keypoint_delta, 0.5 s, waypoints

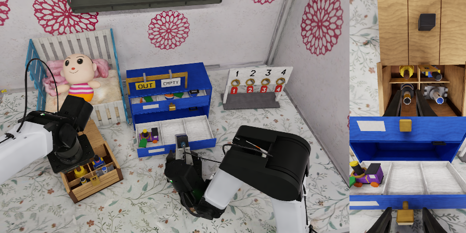R 13 707 466, -15 31 94, 99 -1 16, 45. L -273 646 396, -18 94 29, 86 0 51, 21. Camera 745, 0 76 66, 100 0 0

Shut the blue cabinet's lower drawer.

R499499500533499505467500495 L500500500
